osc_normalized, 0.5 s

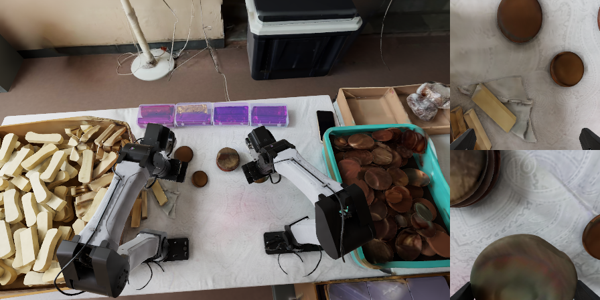R 243 -136 64, 19 7 -98, 35 -94 0, 87. L 231 175 141, 23 -5 -97, -23 -97 0, 94. Camera -86 -7 872, 47 -1 -88, -6 -100 -2

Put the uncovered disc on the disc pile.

[0.260, 0.324, 0.062, -0.003, 0.003, 0.154, -0.71, 0.000, 0.000, 0.000, 0.000, 0.000, 0.000, -1.00]
